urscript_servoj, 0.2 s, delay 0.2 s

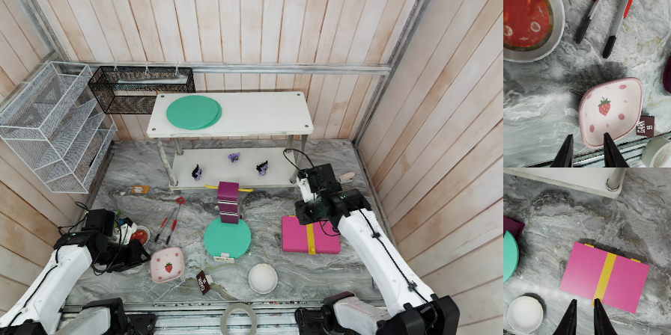R joints 15 67 61 -57 1 1, 270 -237 191, 44 10 -89, 24 -97 1, 17. L joints 6 59 34 -55 22 -9, 174 259 78, 18 -35 -92, 19 -90 39, 27. Camera -118 -57 882, 63 -2 -78, -2 -100 1
servoj([0.2569, 1.1741, 1.0722, -0.9885, 0.0239, 0.0110]) # right
rq_move(209) # right
servoj([0.1048, 1.0303, 0.5856, -0.9642, 0.3783, -0.1623]) # left
rq_move(180) # left

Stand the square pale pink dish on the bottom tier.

rq_move(207) # right
servoj([0.1544, 1.0645, 0.5413, -0.9977, 0.4072, -0.1403]) # left
rq_move(181) # left
